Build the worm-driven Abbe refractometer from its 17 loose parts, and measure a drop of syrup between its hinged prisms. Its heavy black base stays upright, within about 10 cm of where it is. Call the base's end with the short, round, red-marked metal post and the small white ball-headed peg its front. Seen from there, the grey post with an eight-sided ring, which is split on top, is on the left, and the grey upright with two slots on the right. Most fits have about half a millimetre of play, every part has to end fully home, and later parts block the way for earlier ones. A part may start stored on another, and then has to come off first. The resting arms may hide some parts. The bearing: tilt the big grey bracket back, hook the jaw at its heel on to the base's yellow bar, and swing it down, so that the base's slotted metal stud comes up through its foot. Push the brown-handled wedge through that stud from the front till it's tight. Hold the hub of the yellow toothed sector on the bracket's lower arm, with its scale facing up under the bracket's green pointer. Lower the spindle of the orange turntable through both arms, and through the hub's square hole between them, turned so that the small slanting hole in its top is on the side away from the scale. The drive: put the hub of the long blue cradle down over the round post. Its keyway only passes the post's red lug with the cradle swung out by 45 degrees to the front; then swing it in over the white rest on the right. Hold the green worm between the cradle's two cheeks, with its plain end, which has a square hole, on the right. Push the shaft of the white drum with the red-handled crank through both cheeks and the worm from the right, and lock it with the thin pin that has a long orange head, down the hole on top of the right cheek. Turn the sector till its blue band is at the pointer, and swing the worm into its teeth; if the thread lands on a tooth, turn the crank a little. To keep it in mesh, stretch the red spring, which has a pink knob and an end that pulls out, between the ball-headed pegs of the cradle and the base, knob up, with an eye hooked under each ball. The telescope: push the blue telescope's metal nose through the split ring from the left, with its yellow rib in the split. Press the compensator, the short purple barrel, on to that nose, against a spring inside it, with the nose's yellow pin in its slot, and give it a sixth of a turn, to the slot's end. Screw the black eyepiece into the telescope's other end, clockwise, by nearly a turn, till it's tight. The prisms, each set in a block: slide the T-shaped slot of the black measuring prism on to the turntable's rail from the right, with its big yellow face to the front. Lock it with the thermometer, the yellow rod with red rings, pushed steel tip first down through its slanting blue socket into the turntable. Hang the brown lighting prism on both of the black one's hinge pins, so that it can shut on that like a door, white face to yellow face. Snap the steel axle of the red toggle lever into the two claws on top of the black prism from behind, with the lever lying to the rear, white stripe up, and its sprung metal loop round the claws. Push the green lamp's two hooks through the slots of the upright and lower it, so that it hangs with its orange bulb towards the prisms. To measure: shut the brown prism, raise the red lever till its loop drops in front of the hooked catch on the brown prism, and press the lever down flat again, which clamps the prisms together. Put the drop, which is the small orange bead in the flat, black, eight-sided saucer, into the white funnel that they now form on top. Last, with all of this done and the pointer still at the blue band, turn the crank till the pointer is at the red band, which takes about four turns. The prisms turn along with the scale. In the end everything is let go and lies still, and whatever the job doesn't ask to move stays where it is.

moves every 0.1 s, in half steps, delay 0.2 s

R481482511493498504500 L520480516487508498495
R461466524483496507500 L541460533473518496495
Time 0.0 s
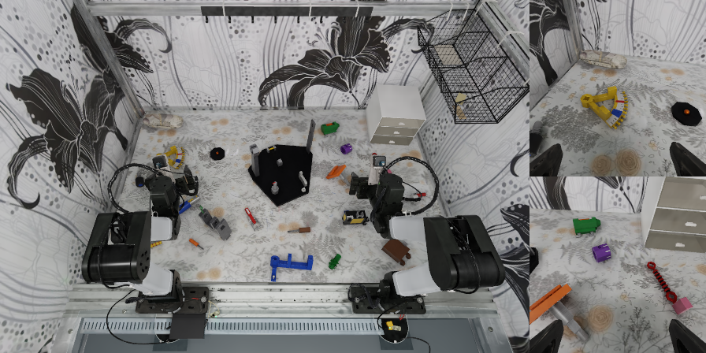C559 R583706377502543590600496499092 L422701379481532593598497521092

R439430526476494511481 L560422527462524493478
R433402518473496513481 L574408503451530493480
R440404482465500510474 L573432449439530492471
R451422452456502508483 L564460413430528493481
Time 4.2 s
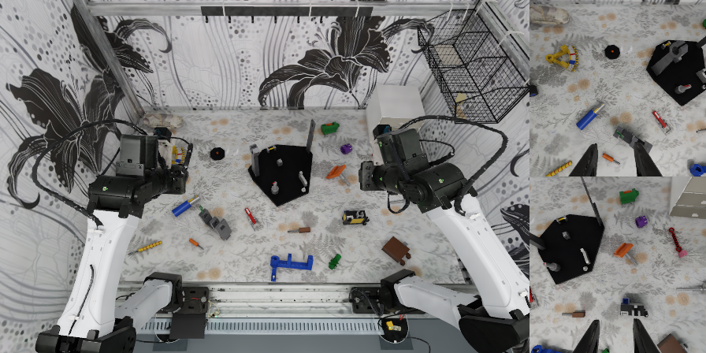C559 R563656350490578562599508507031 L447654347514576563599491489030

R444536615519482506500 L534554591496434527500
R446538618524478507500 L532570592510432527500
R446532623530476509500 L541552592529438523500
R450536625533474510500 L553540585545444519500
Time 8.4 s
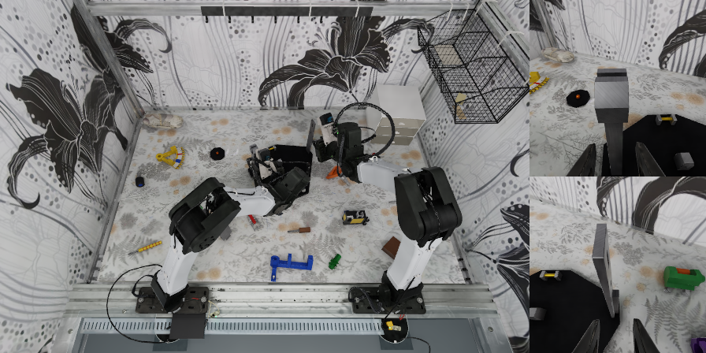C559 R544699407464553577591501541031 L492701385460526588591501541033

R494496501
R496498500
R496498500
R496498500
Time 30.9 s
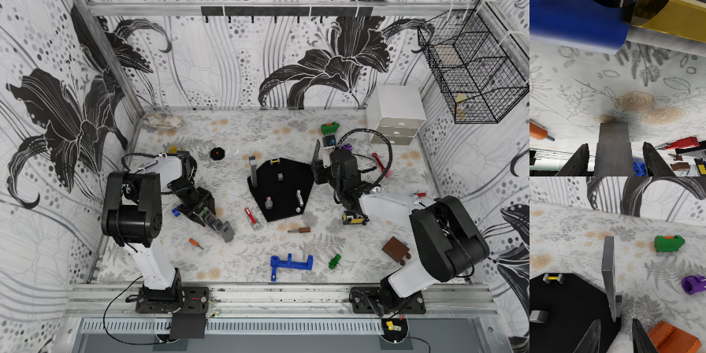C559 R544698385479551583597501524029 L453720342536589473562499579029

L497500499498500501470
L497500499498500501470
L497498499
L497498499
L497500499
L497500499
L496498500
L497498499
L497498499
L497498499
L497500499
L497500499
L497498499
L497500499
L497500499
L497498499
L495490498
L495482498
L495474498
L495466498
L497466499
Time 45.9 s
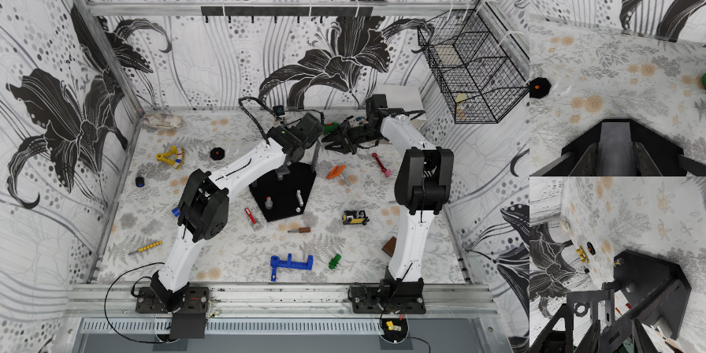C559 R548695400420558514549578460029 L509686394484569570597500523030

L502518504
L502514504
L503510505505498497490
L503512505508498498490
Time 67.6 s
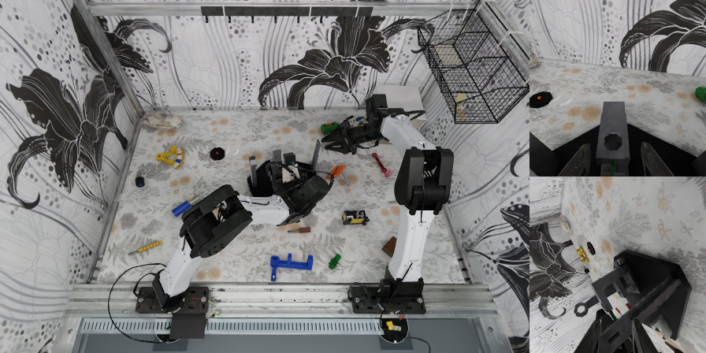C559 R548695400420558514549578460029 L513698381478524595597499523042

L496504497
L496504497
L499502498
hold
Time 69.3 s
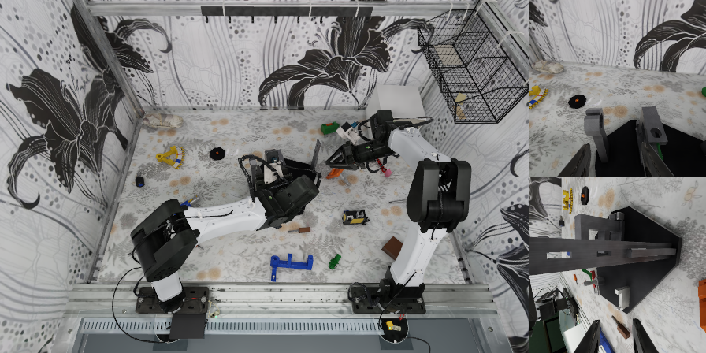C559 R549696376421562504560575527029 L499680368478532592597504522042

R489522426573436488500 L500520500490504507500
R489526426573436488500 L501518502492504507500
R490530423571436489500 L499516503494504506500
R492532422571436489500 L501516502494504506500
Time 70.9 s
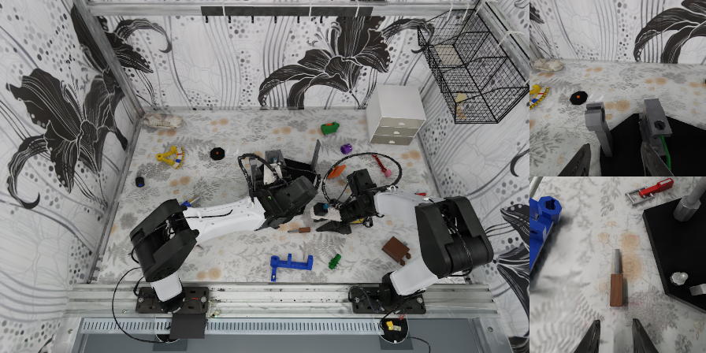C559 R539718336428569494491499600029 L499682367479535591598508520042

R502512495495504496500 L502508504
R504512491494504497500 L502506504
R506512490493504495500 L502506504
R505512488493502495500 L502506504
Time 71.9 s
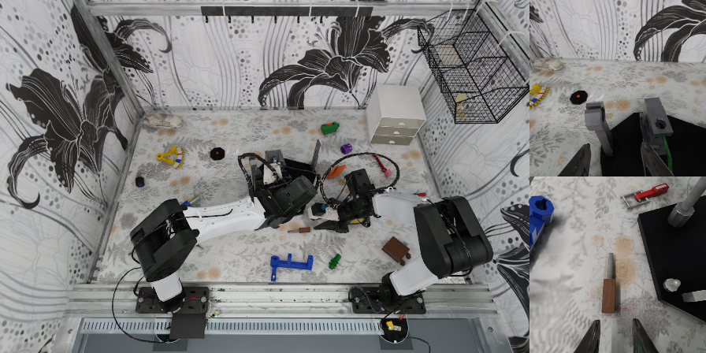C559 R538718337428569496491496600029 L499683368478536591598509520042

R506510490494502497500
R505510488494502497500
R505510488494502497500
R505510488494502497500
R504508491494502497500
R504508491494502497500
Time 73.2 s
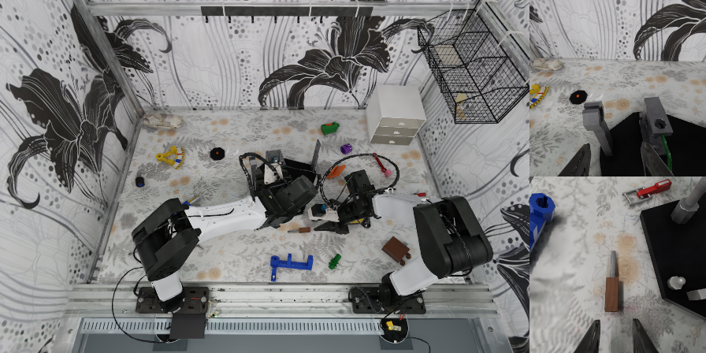C559 R538719336428569496492498600030 L499683368478536591598509520042

R503504494
R503504494
R503504494
R502504495
R503504496
R503504496
R503504496
R503502496
R501502497
hold
R492512498
R484520495496500497500
R479524495
R482520501
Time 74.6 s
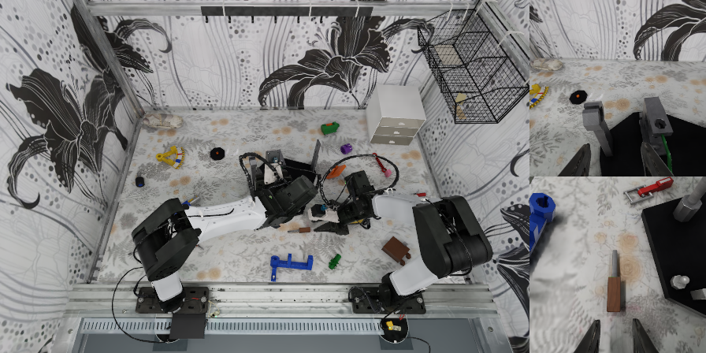C559 R537721335428570494492500600030 L499683368478536591598509520042

R485516506
R486514508
R488512507
R488510507
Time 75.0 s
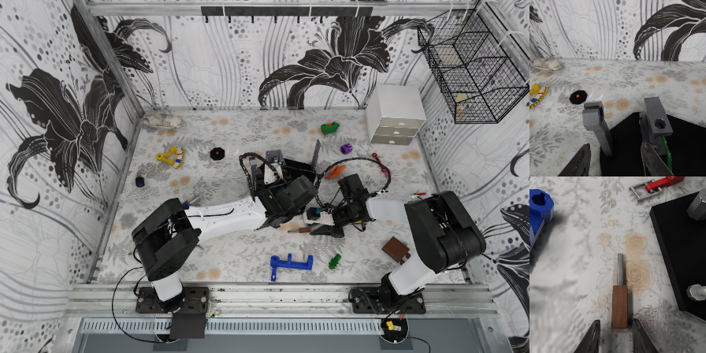C559 R535724334429570493491502600030 L499683368478536591598509520042

R486510508
R488510507
R491508505
R496504505
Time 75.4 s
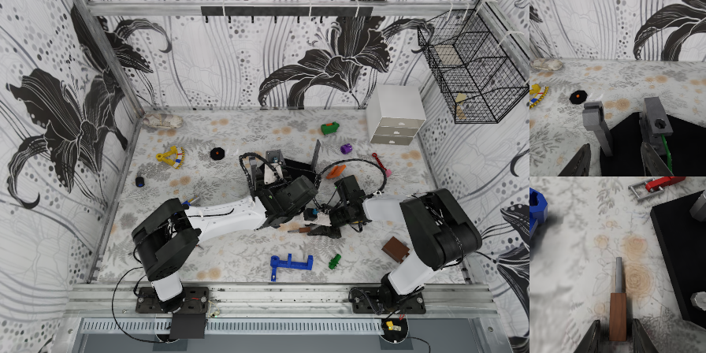C559 R533725334429570493491501600030 L499683368478536591598509520042

R497502504
R499502503
hold
hold
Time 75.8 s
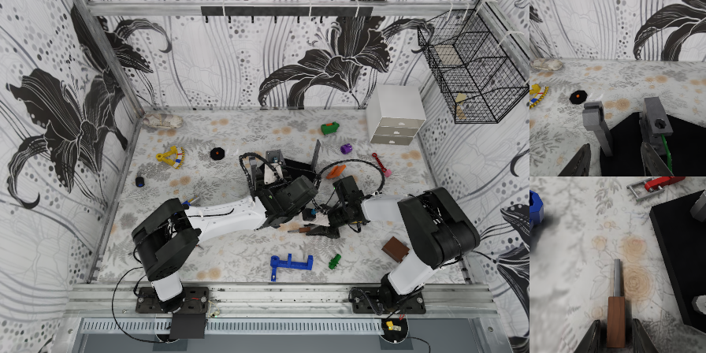C559 R532725335429570493492501600030 L499683368478536591598509520042

hold
hold
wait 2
R498500501502500499470
R500500500500500500470
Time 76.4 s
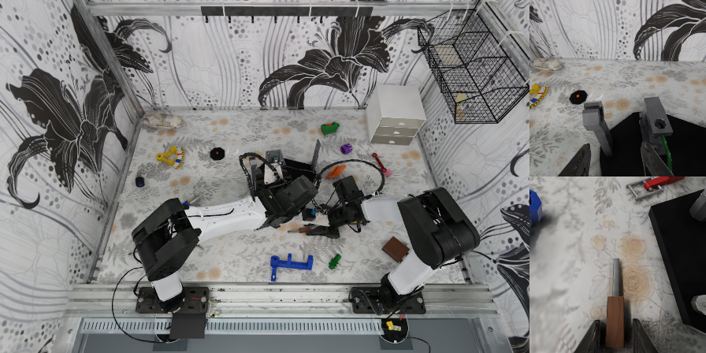C559 R532726335429570494492500600030 L499683368478536591598509520042

R501500502500500500487
R501500502500500500487
R501500502500500500487
R501500502
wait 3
L500508484493504490500
L503516469483506482500
L491552484470512466500
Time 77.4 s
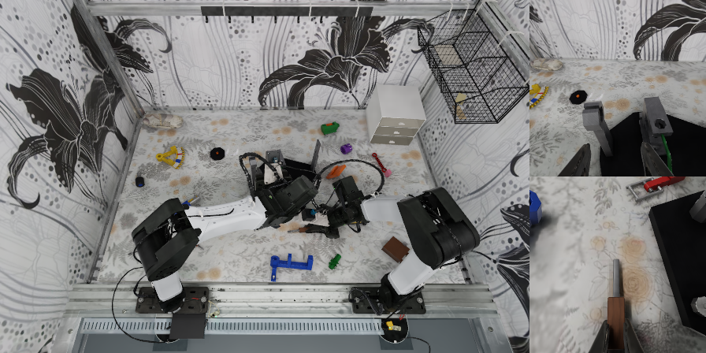C559 R532726335429570494492500600013 L499684368479536591598509519042

L476582502460516451500
R501472502 L471600514458524439500
R499444503 L484600520459528429500
R494410510496510489490 L507580510469542421500
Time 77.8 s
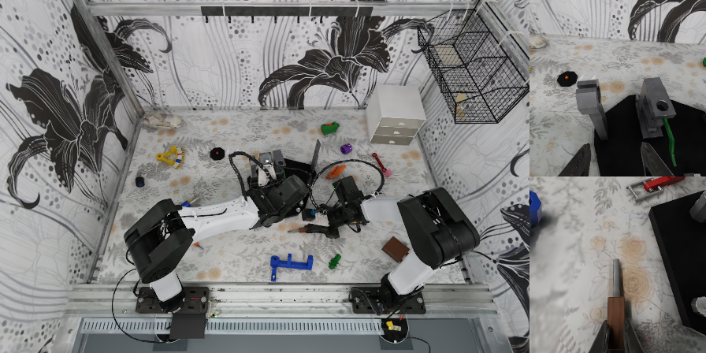C559 R532726335429570494492500600013 L494696368489555583599496515042

R490384519496520480490 L524556503480550417500
R487410523492538468490 L526524488494560417500
R494452515484554458490 L528496480504564416500
R501496511482570455490 L528468464520570419500
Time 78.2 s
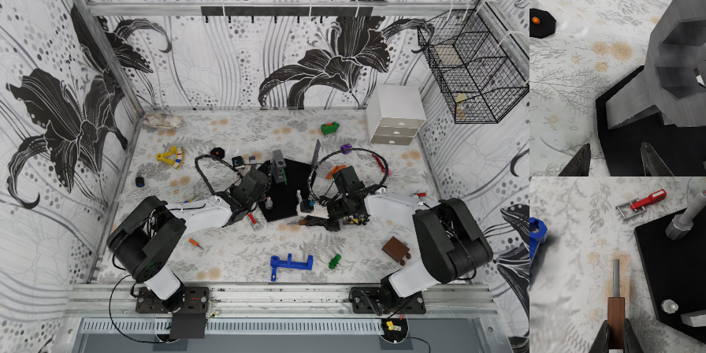C559 R529711339433574499498499600013 L486714369520569570594466507042

R505506522489582458490 L528448451531572424500
R500498541503588469490 L540440456536566437500
R495486557514594476490 L550440466539558449500
R486478567526596488490 L558450482534544466500
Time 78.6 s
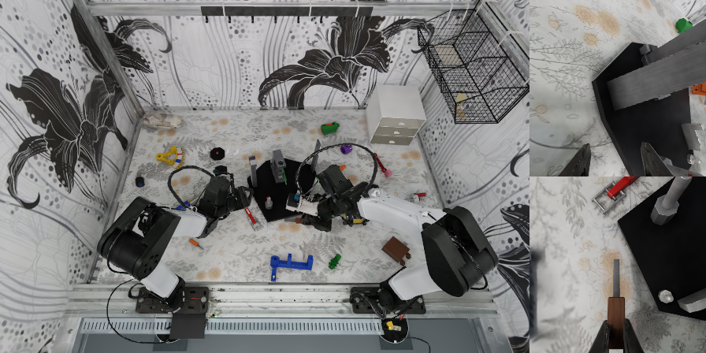C559 R529714337455589508528506596013 L483717364557554562576436487042

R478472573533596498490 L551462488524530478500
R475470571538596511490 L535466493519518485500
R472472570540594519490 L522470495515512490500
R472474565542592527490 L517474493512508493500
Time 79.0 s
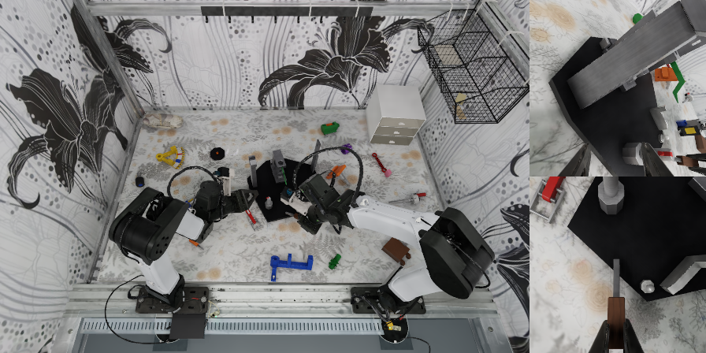C559 R526715342471591531563494577013 L489714363571541557564429470042

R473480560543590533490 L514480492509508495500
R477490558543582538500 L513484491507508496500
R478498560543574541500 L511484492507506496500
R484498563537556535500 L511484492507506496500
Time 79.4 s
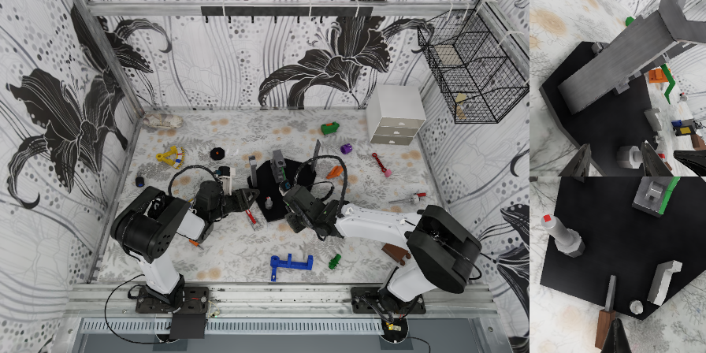C559 R521716347480582554588491547000 L490713363572539557563429468042

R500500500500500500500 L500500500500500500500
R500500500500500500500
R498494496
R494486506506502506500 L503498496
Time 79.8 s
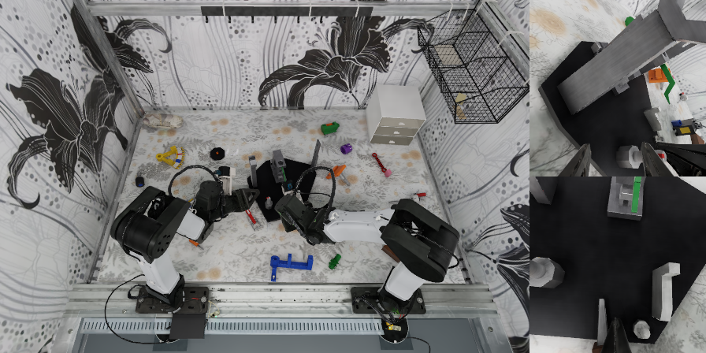C559 R521721349485579560593492535000 L490713363572539557563429468042

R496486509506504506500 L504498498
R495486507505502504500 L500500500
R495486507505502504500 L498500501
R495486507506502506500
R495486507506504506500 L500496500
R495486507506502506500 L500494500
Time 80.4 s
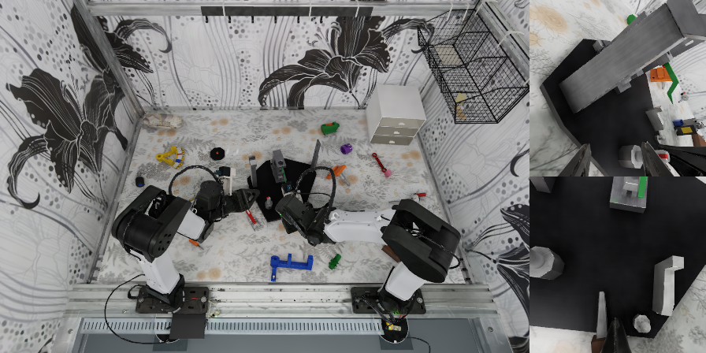C559 R521721349485579560593492535000 L490714363572540557563429469042

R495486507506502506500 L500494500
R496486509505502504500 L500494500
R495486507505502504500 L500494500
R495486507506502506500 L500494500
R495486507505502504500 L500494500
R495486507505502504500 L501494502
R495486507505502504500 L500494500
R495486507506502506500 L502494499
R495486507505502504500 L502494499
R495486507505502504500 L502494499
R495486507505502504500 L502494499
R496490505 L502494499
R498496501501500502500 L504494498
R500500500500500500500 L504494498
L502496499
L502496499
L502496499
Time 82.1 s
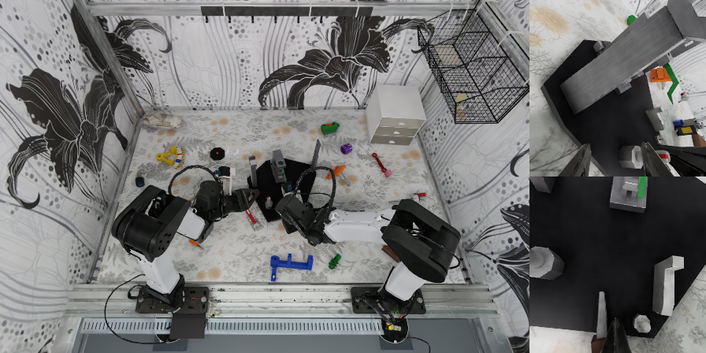C559 R521721349485579560593492535000 L490713363572539557563429468042

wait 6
R500482488501500502500
R501464477503498505500
R506460460506498511514
R507462451510500515513
R510476456508500511509
R509486466508504511512
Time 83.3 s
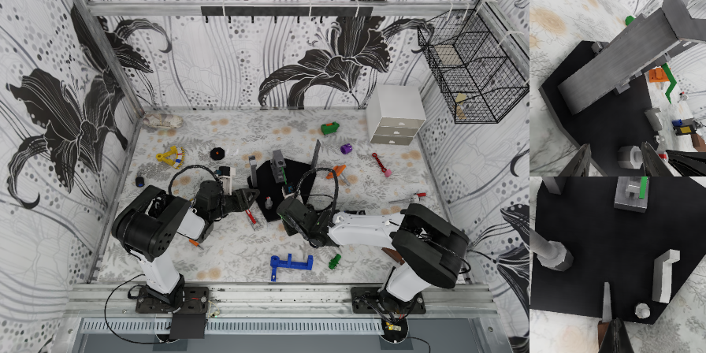C559 R521717344481578560593495537012 L490713363573539557563429468042

R506486478510506510512
R506484481511506512507
R502480487511504512500
R500480496511504512500
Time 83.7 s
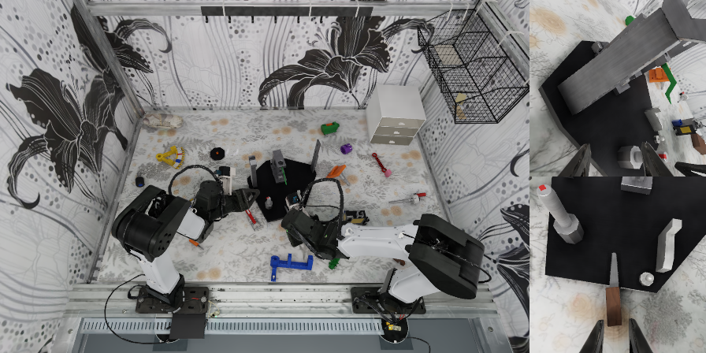C559 R523718338479577560593496538024 L490713363573539557563429468042

R498480496511504512508
R497482495513504511508
R500482491513504511500
R499482494511504512500
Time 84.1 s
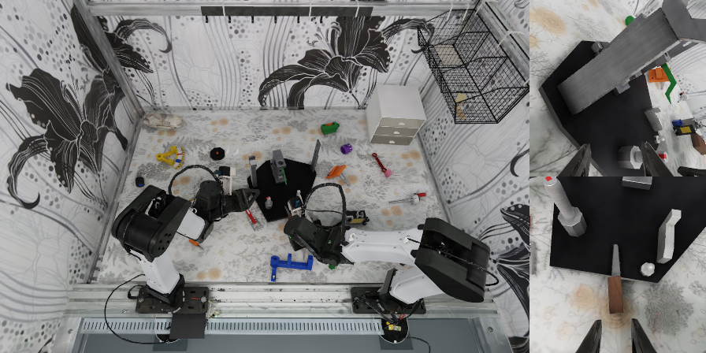C559 R523718335477576561593498538031 L490713363573539557563429468042

R498480501510506510500
R497480506509506509500
R497480506508504507500
R497480506508504507500
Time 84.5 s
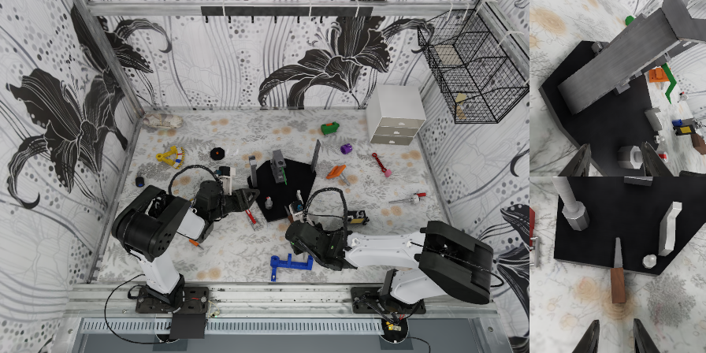C559 R524718334476575562593499537031 L490713363573539557563429468042

R497480506508504507500
R497480506508504507500
R497480506508504507500
R497480506508502507500
R497484506507502505500
R498488505506502503500
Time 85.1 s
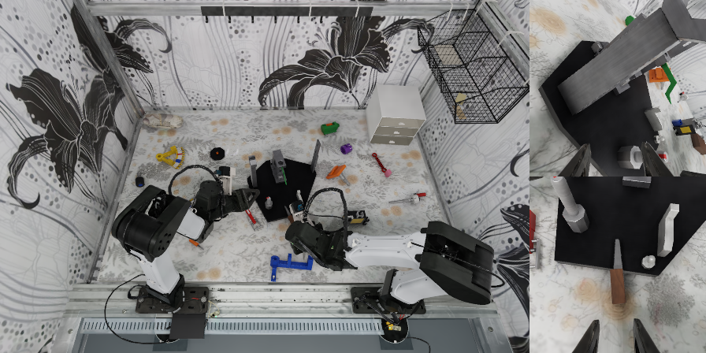C559 R524717334475574563593500537031 L490713363573539557563429468042

R500490504506502503500
R500490504506502503500
R500492504506502503500
R499492503
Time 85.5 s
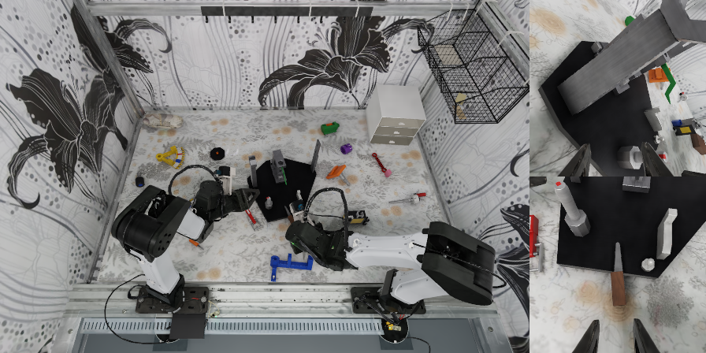C559 R523717334475573563593500536031 L490713363573539557563429468042

R499492503
R499492503
R500492504
R500492504
R499492503
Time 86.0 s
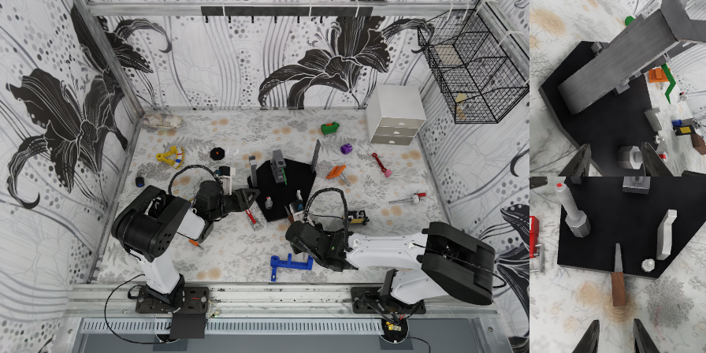C559 R523717334475573564593500536031 L490713363573539557563429468042

R499494503
R499494503
R499494503
R501494502
R501494502
R501494502
R498494501
R498496501
R498496501
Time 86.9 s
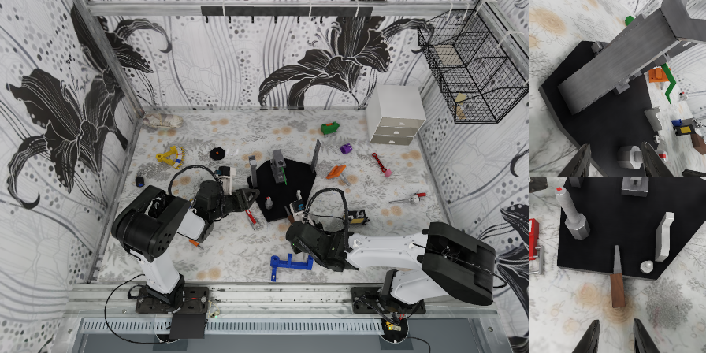C559 R523717334475572565593500536031 L490713363573539557563429468042

R499496503
R500496500
R500496500
R501496502
R501496502
R497492506485496490500
R494490510470492478500
R488488516452486471500
R492502511438480465500
R510522493429476466500
R520528478425476468500
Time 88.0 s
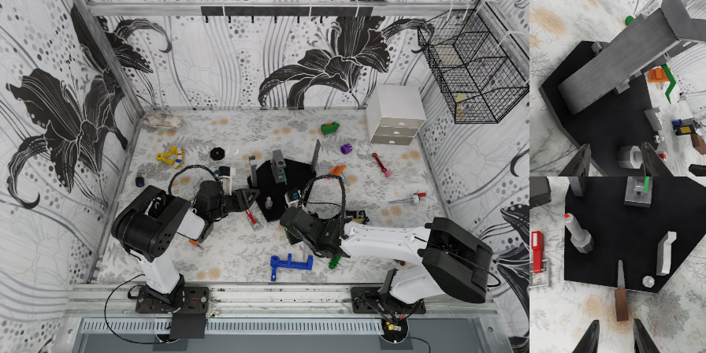C559 R519711341479581555593499537031 L490713363573539557563429468042

R522530470436480475500
R518530470449482482500
R517526468464486488500
R511520474476488493500
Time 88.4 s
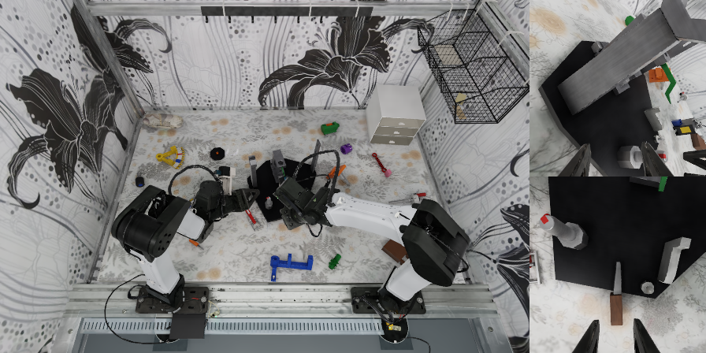C559 R521714342486594530590499543031 L490713363573539557563429468042

R504510482484492495500
R500504488487494498500
R500504491490496499500
R498504492490496499500
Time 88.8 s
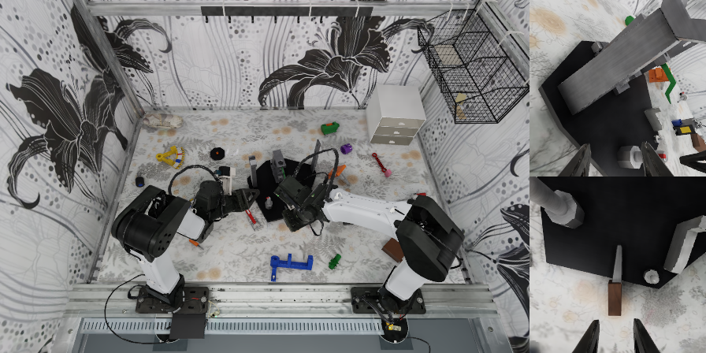C559 R522715340488597523589500545031 L490713363573539557563429468042

R499504494490496499500
R499504494490496499500
R499504494491496500500
R499504494491496500500
R499504494493496499500
R500504496493496499500
R500504496492498498500
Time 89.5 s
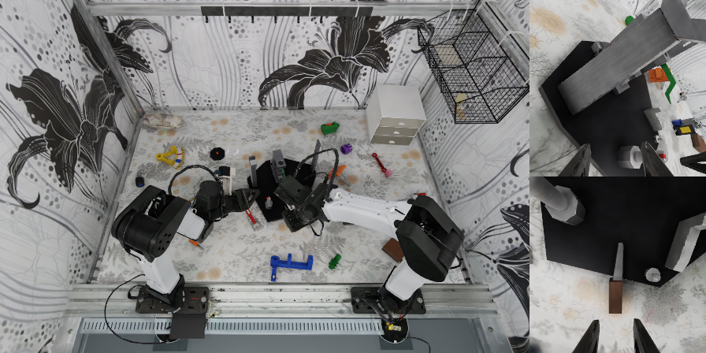C559 R522715339488597522589500546031 L490713363573539557563429468042

R499504494493498499500
R500504496493498499500
R499504494493498499500
R500504496493498499500
R500504496493498499500
R499504494493498499500
R499504494493498499500
R500504496493498499500
R500504496493498499500
R500504496493498499500
R500504496493498499500
R500504496493498499500
R500504496493498499500
R498502496495498498500
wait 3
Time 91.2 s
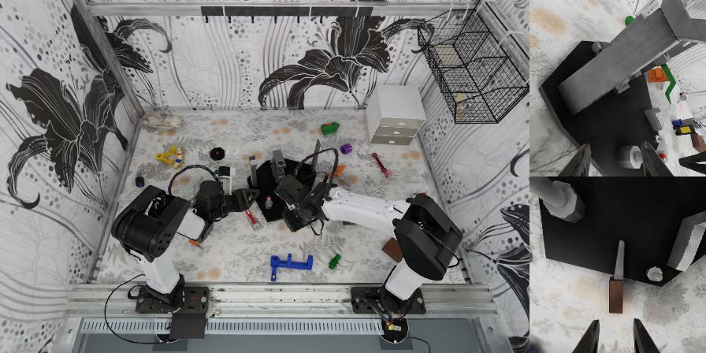C559 R522716339488597520589501546031 L490713363573539557563429468042

hold
R497506499
R498512501
R499518503
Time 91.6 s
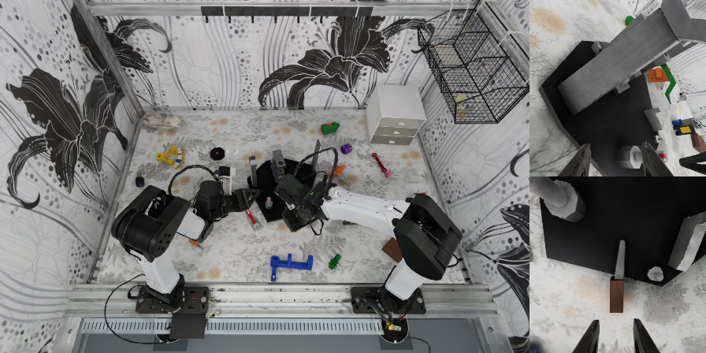C559 R522716339489597520589501546031 L490713363573539557563429468042

R497518504499500498500
R497520506
R497516506
R497508506
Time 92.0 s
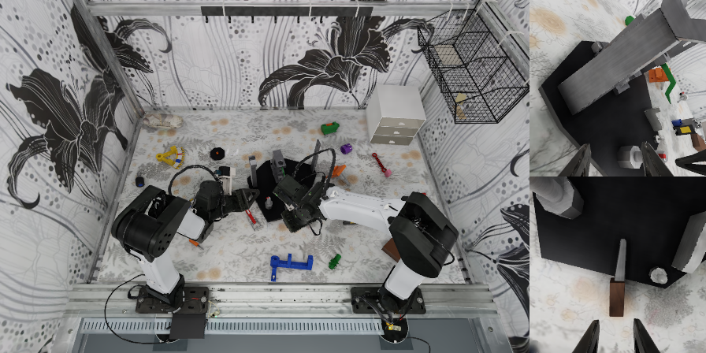C559 R523719339491598518588500547031 L490713363573539557563429468042

R497502506
R497500506
R498500505
R498500505
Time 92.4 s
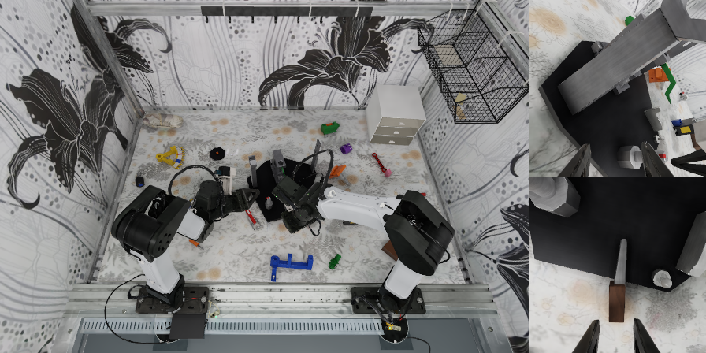C559 R522719339491598518588500547031 L490713363573539557563429468042

R498502505
R498500505
R498502505
R498502505
R497500504
R497502504
R497502504
R497502504
R497508506
R497514506
R497520506
R500522504
R502524504
R504526503
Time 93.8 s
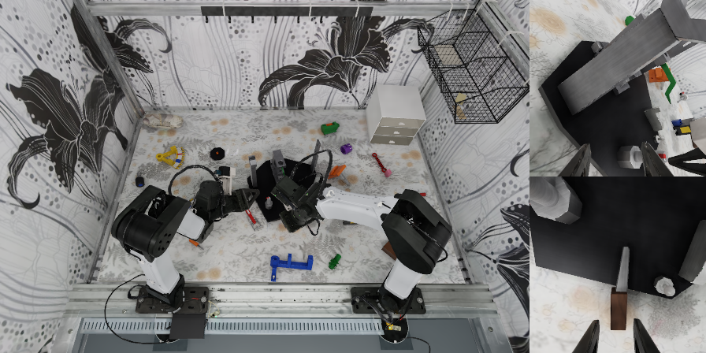C559 R521721340490598519588501547031 L490713363573539557563429468042

R504526500
R506520499
R507514496
R507512496
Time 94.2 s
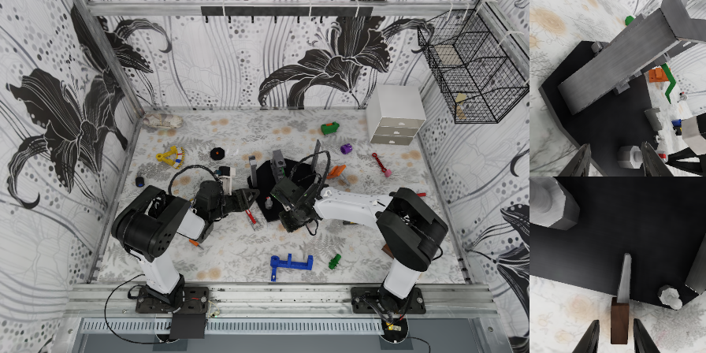C559 R521723341489598519589501547031 L490713363573539557563429468042

R509512495
R509512495
R509512495
R509512495
